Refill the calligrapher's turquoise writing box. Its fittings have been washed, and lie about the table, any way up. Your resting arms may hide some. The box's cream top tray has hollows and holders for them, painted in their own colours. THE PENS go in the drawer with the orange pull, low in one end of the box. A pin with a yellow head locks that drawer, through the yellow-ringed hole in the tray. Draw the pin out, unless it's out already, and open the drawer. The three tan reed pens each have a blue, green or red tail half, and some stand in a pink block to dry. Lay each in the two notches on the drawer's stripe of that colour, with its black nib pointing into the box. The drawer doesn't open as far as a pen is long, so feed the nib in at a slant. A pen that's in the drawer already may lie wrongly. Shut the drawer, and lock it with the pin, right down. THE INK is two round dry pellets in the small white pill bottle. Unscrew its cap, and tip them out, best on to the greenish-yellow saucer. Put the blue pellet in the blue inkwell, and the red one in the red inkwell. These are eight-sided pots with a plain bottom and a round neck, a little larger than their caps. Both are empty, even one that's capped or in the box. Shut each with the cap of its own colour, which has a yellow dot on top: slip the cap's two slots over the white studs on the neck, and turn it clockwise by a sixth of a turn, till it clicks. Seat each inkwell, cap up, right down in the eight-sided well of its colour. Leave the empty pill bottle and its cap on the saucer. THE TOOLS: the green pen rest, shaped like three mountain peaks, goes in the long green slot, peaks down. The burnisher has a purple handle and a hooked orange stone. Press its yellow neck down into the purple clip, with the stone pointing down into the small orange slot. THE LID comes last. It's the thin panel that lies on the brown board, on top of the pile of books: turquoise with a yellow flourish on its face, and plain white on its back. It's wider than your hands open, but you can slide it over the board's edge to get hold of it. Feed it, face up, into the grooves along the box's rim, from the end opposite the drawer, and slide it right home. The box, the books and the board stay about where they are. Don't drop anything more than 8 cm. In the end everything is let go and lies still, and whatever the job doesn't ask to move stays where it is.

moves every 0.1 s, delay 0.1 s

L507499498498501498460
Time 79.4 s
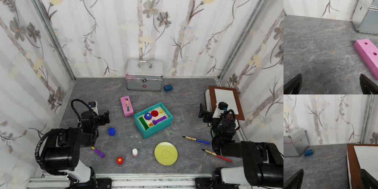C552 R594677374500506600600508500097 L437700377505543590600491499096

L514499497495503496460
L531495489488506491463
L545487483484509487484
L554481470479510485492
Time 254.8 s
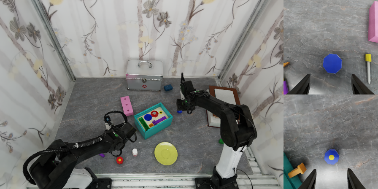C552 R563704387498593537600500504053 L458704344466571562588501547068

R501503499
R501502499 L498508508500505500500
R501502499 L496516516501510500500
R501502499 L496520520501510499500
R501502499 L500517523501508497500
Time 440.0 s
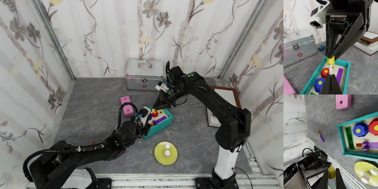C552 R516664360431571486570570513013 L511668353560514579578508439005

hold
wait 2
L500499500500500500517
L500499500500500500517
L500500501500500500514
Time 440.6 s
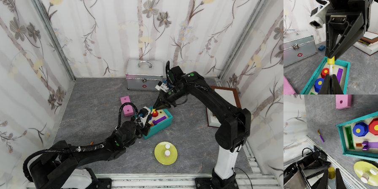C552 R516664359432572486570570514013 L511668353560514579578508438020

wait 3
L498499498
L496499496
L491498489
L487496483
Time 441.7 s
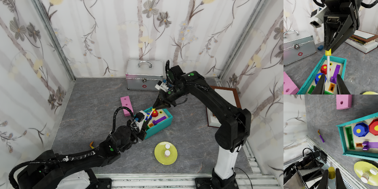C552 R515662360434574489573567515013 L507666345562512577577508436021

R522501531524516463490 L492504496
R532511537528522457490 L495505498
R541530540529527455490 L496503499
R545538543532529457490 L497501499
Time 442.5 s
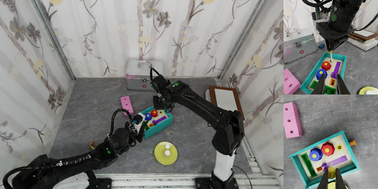C552 R526680372495592538600502507013 L505667344561514578578509438021

R511503521517508497490
R508499515513506499490
R507493512511505499490
R507491508509504499490
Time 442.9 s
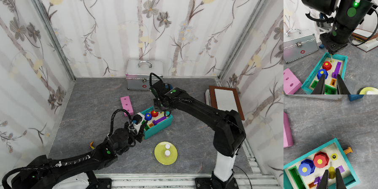C552 R527685376497588547600501504013 L505667344561514578578508438021

R508490506508504499490
R509490504507504498490
R509491504506504498490
R509492503505503498490
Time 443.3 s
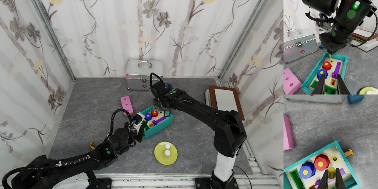C552 R527684377497587549600501503013 L505667344561514578578508438021

R508493503504503498490
R506495502503502498490
R504498502
R502501501
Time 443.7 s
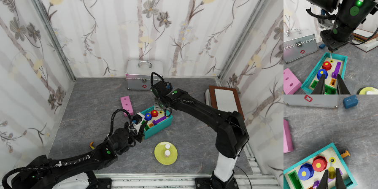C552 R529682377500585552600500501013 L505667344561514578578508438021

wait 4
R500502502498499500490
R500502505496499500490
R500502505496499500490
R498505503496499500490
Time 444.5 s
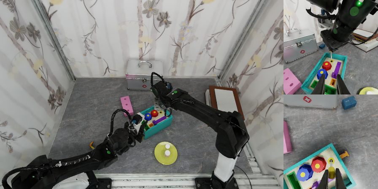C552 R529680378500585553600500500013 L505667344561514578578508438021

R499512501495499499490
R499517499495498498490
R499517499495498498490
R500516499495498498490
R500516499495498498490
R499516499495498498490
R499516499495498498490
R499516499495499498490
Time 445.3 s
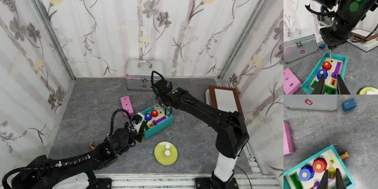C552 R528681378500585553600500501013 L505667344561514578578508438021

R500514499495499499490
R501509499497499499490
R501503500
R501500499
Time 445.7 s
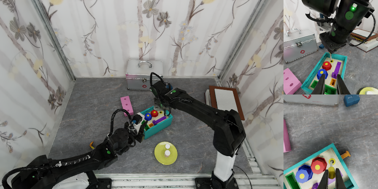C552 R528684378500587550600499502013 L505667344561514578578508438021

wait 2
R502500501
R502500502502501500490
R502500502
R502499502
R500496503
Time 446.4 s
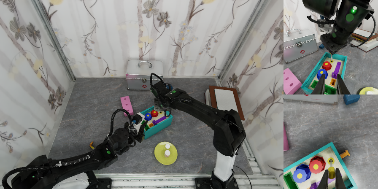C552 R529686377501588548600498502013 L505667344561514578578508438021

R500494504503501501490
R500494504
R500495503
R501495502
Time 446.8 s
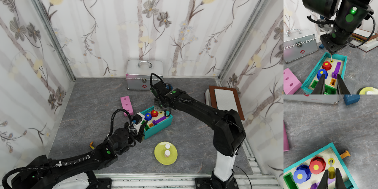C552 R529685378500587549600498502013 L505667344561514578578508438021

R501496502
R501496501
R501497500
R501497500
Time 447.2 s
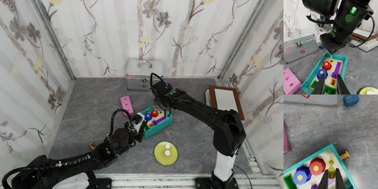C552 R529685379501587550600498501013 L505667344561514578578508438021

R500497500
R500497500
R500497500
R500497500
R500498500
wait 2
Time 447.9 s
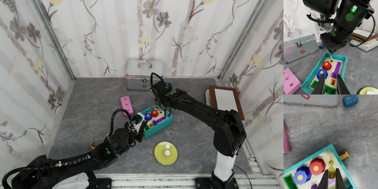C552 R529685379501586550600498501013 L505667344561514578578508438021

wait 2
R500501499497500500490
R500502498494500501490
R500502498494500501490
R498504498495500501490
R497509496495499500490
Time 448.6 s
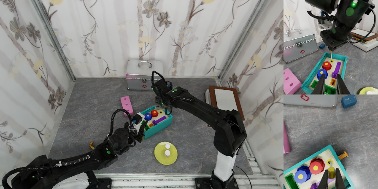C552 R530683379501587550600499500013 L505667344561514578578508438021

R496510496495499500490
R495509497496499500490
R495509497496499500490
R496509498497499500490
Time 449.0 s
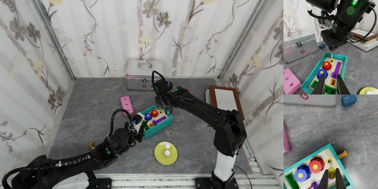C552 R530683379500588548600499500013 L505667344561514578578508438021

R497509499497499499490
R498506499
R499503500
hold
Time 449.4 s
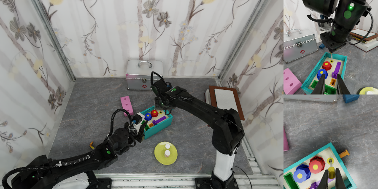C552 R529685378501589545600499501013 L505667344561514578578508438021

R500498501
hold
hold
hold
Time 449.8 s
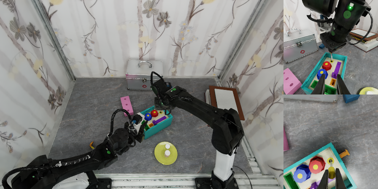C552 R529685378501589546600499501013 L505667344561514578578508438021

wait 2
R500502500
R500503499502500500490
R500505499
R500507500
R500507499503500500490
R500507500504500500490
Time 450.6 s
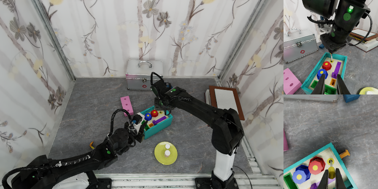C552 R529686379500589546600499501013 L505667344561514578578508438021

R500507500504500500490
R501505500504500499490
R501501500504500499490
R501499500503500499490
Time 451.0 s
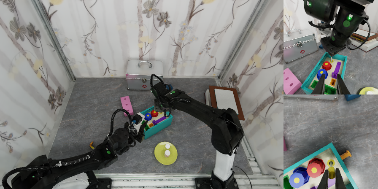C552 R529689378500588547600499501013 L505667344561514578578508438021

R501498500503500499490
R501497500503500499490
R501497500503500499490
R501497500503500500490
R502498500
R502497500
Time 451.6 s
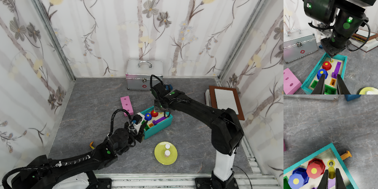C552 R529690378501588547600499501013 L505667344561514578578508438021

R501494501
R501493501
R501495501
R501497501
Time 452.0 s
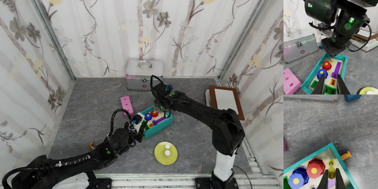C552 R529689378500587549600499501013 L505667344561514578578508438021

R502499501
R502504501
R502509500
R501513500
R501515501
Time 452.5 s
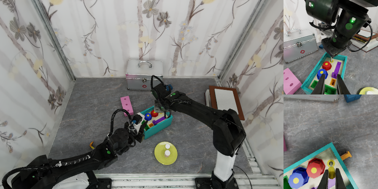C552 R529691378500587549600500501013 L505667344561514578578508438021

R501515502
R501516502
R500518501
R500520501
